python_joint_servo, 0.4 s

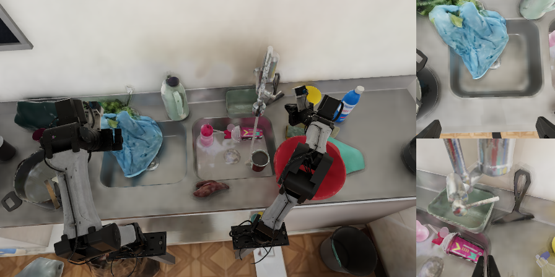R joints -35 106 79 -17 -49 -35, 459 -399 201, 82 34 -45, 37 -93 -2, 5. L joints 13 77 98 -83 6 11, 283 275 317, 48 0 -88, 0 -100 0, 95. Camera -129 -40 988, 51 -2 -86, -7 -100 -2
right.servo_j([-0.618, 1.844, 1.380, -0.302, -0.858, -0.608])
right.gripper.move(0.005)
left.servo_j([0.221, 1.352, 1.714, -1.441, 0.103, 0.190])
left.gripper.move(0.095)

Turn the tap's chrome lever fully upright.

right.servo_j([-0.611, 1.907, 1.426, -0.224, -0.928, -0.583])
right.gripper.move(0.000)
